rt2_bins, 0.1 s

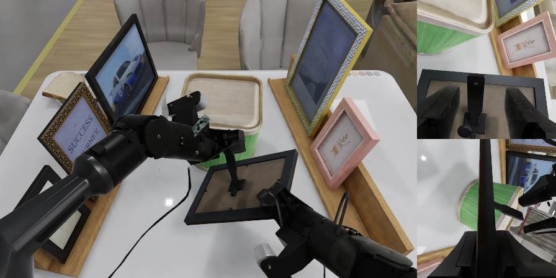R 285 -97 219, 75 42 -51, 28 50 82, 15. L 391 -24 237, 45 -57 -68, -20 -81 55, 43. Camera 3 6 706, 67 1 -75, 0 -100 -1

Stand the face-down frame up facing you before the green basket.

0 128 128 128 128 128 128 255 126 130 129 128 129 128 120
